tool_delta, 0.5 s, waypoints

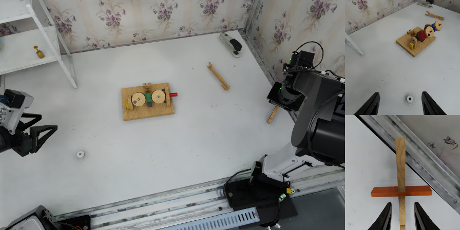R 392 652 467, 23 91 33, 83 -1 -56, 33. L -337 505 295, 46 53 71, 84 0 -54, 60. Camera 712, 0 84 54, 100 0 0

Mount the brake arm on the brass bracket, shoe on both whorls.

R493499524502498498499 L500500500500500500499
